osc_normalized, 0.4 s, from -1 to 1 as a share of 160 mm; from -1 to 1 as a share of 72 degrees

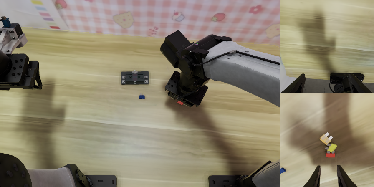R 256 -63 42, -2 0 -100, -52 -86 1, 31. L 237 347 190, 0 1 -100, 0 -100 -1, 76. Camera 43 61 622, 37 0 -93, 0 -100 0

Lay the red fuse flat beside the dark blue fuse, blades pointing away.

[0.002, -0.002, 0.000, 0.000, 0.001, -0.002, 0.37, 0.000, 0.000, 0.000, 0.000, 0.000, 0.000, -0.60]
